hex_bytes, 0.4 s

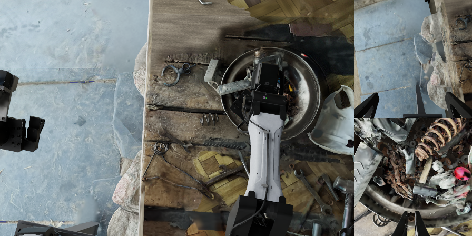R 193 982 220, 4 99 16, 75 8 -66, 12. L -331 761 160, 8 89 45, 98 2 -21, 95. Camera 1068, 0 98 21, 100 0 0

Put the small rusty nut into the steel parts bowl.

7F0809863800800800FFF800800800800800800000
